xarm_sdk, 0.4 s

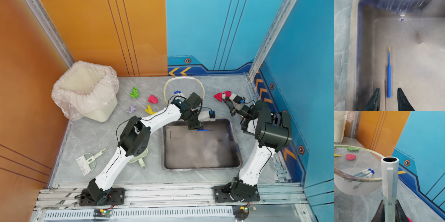R 445 -309 149, 70 71 -1, 66 -64 39, 14. L 335 -183 56, -2 -57 -82, -100 2 1, 24. Camera -120 -8 912, 55 1 -84, -2 -100 -2
right.set_servo_cartesian([444.9, -308.7, 149.1, 91.9, -67.3, 133.6])
right.set_gripper_position(130)
left.set_servo_cartesian([335.3, -183.3, 55.8, 179.2, -35.0, -90.8])
left.set_gripper_position(226)

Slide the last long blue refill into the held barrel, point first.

right.set_servo_cartesian([445.1, -308.9, 149.4, 91.9, -67.3, 133.6])
right.set_gripper_position(0)
left.set_servo_cartesian([334.6, -189.9, 31.6, 179.2, -35.0, -90.8])
left.set_gripper_position(173)
